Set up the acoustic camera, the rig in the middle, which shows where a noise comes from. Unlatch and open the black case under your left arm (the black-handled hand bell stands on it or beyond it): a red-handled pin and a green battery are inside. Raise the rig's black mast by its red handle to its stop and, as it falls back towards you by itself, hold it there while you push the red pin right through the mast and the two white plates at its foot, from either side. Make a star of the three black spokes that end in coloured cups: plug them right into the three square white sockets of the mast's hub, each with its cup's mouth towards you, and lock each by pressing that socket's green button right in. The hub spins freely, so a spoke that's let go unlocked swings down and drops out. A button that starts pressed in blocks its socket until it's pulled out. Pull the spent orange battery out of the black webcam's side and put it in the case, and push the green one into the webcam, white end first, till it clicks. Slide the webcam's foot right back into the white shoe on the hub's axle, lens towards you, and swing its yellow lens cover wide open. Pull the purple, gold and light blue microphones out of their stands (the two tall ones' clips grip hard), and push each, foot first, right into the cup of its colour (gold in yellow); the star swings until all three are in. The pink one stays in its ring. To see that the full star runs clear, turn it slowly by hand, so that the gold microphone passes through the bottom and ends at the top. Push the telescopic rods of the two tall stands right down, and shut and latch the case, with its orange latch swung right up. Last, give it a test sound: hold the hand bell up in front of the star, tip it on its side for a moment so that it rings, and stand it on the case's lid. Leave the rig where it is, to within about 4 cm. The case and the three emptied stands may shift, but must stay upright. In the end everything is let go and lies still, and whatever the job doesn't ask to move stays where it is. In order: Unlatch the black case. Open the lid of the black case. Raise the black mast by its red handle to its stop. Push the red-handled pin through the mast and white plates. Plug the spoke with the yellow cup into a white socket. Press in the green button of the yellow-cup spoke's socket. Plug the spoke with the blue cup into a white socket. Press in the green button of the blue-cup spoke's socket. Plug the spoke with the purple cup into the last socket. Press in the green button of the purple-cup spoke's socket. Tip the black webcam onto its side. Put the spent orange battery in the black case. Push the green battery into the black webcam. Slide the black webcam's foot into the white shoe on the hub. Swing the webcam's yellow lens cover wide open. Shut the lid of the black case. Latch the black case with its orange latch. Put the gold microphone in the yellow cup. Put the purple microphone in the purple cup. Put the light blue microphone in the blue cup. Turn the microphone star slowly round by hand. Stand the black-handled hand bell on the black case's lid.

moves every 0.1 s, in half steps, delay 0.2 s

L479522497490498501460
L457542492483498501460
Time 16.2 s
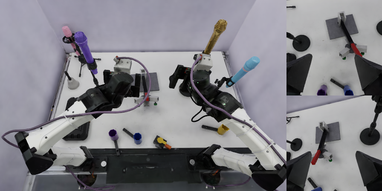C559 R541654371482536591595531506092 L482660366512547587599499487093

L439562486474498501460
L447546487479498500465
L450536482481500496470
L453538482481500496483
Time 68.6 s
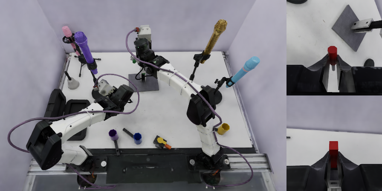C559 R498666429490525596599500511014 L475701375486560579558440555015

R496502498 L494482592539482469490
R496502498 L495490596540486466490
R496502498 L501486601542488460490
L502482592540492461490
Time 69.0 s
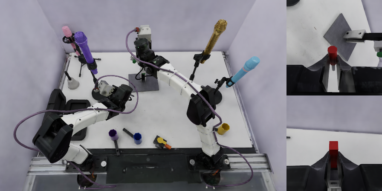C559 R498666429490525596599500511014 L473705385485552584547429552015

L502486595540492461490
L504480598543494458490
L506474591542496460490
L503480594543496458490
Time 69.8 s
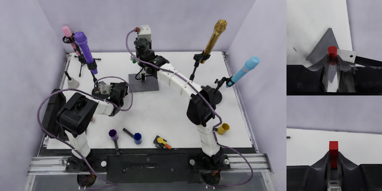C559 R498666429490525596599500511014 L470720407488537592520410539015

L512430589547496463490
L510436578543496467490
L506440560536498475490
L512438548530498480490
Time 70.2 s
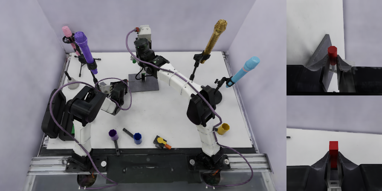C559 R498666429489525596599500511014 L471722416490529595508405530015

L517436538526500484490
L521438534522500486490
L525444529522500489490
L525454526518498490490
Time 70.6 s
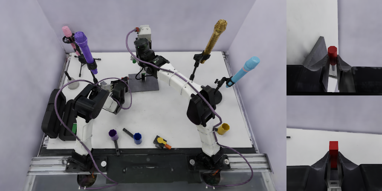C559 R498666429489525596599500511014 L471720420490524597502403524015

L526458525516498491490
L523454525518498493490
L517454523516498494490
L507458520515496496490
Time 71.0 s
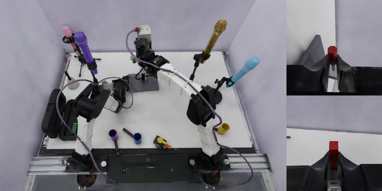C559 R498666429489525596599500511014 L474720421491522597500403522015

L503458519515496496490
L503458519513496494490
L505458519513498494490
L504462517513498494490
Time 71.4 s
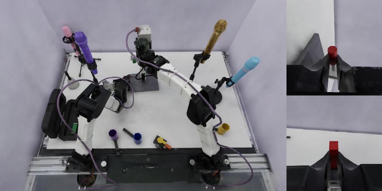C559 R498666429489525596599500511014 L475719421491522597500402522015

L503470510510498497490
L501484504506498498490
L500494500
hold
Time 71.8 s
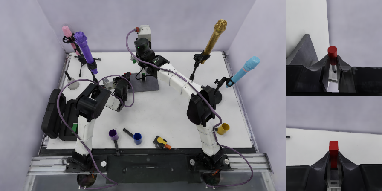C559 R498666429489525596599500511014 L475715423490517598498401517015

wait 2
L505500503500502500490
L511502507500504500490
L515502511
L512506508
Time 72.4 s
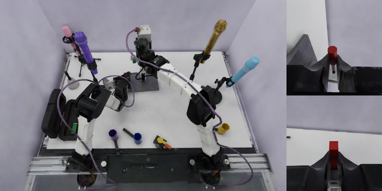C559 R498666429489525596599500511014 L475714424490516598497401516015

L510510502
L506514498496504501490
L504514499
L504514499
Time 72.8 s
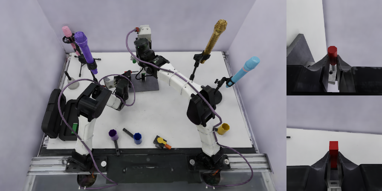C559 R498666429489525596599500511014 L476713425490515598497401515015

L504514499
L504512499
L502510499
L502508499
L502506499
L500506500
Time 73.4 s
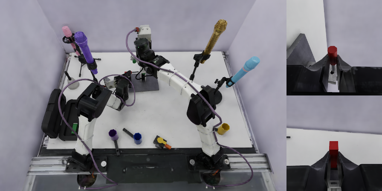C559 R498666429489525596599500511014 L477714425491515598497401515015

L500504500
hold
hold
hold
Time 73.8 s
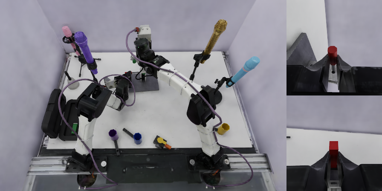C559 R498666429489525596599500511014 L477715425491517598498401516015

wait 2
L507498502
L517498501
L515500503
L520500499
L517502499
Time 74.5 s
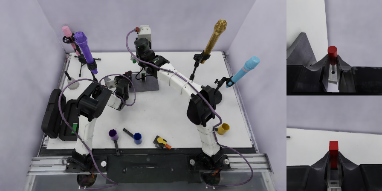C559 R498666429489525596599500511014 L478715425492516598497401516015

L521500500
L527500501
L531500503
L537500503
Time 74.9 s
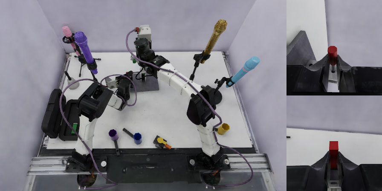C559 R498666429489525596599499512014 L479715425490516598497401516016

L535500502
L536498499500508500490
L536498496500510500490
L536498496500510500490
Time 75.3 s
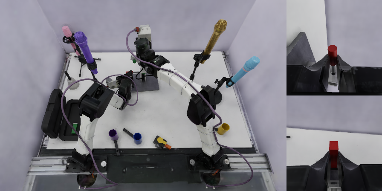C559 R498666429489525596599499512014 L478715426486516598497401516016

L536498496500510500490
L536498496500510500490
L534498497500512500490
L534498497500512500490
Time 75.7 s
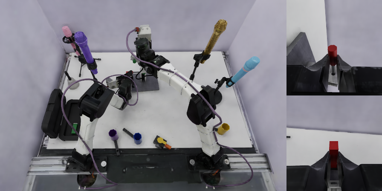C559 R498666429489525596599499512014 L478715426486516598497401516016

L534498497500512500490
L536498496500512500490
L536498496500512500490
L534498497500512500490
L534498497500512500490
L536498496500512500490
L524498498500510500490
L516498497500508500490
L510498497500506500490
L510500497500506500490
L505500496
L499500498500504500490
L493500498
L487500498500502500490
L487500498
L489500496
L493500495
L493502495
L493502495
L493500495
L493500495
L490500495
